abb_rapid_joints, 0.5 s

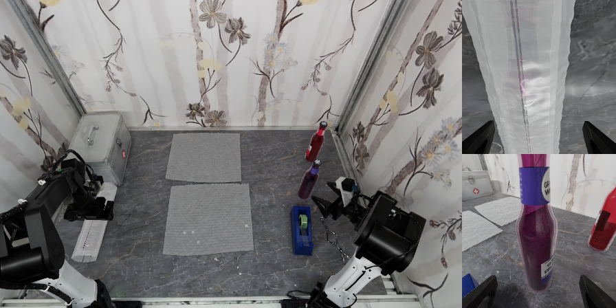R joints -40 104 38 21 -76 -42, 351 -382 99, 75 64 -18, 65 -76 -2, 86. L joints 18 95 63 -55 1 18, 279 395 62, 5 1 -100, -2 -100 -1, 93. Camera -120 -48 891, 63 -1 -78, -1 -100 1
T_ROB_R: MoveAbsJ [-39.9,103.8,38.4,20.8,-76.2,-42.4], vmax, fine, tool0;
T_ROB_R: g_MoveTo 85.7;
T_ROB_L: MoveAbsJ [18.2,94.8,62.8,-55.4,1.4,17.7], vmax, fine, tool0;
T_ROB_L: g_MoveTo 92.9;

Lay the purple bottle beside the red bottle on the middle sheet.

T_ROB_R: g_MoveTo 84.9;
T_ROB_L: MoveAbsJ [7.2,91.7,65.9,-64.6,1.6,5.8], vmax, fine, tool0;
T_ROB_L: g_MoveTo 93.0;
